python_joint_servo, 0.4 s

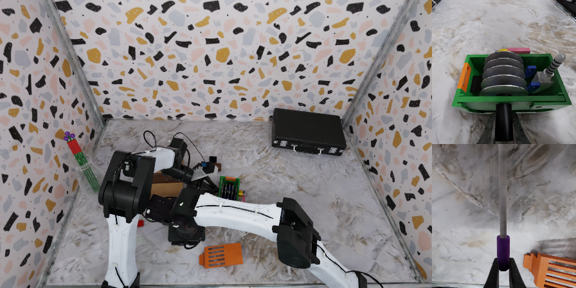R joints 73 136 122 -71 6 69, 173 147 66, 13 4 -99, 3 -100 -4, 11. L joints -15 123 79 -40 59 81, 351 66 53, -16 -85 -51, -98 17 1, 18. Camera -136 88 848, 66 -4 -75, -2 -100 3
right.servo_j([1.270, 2.375, 2.138, -1.246, 0.105, 1.205])
right.gripper.move(0.011)
left.servo_j([-0.257, 2.153, 1.382, -0.701, 1.026, 1.422])
left.gripper.move(0.018)

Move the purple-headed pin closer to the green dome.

right.servo_j([1.288, 2.450, 2.163, -1.233, 0.128, 1.241])
right.gripper.move(0.000)
left.gripper.move(0.013)
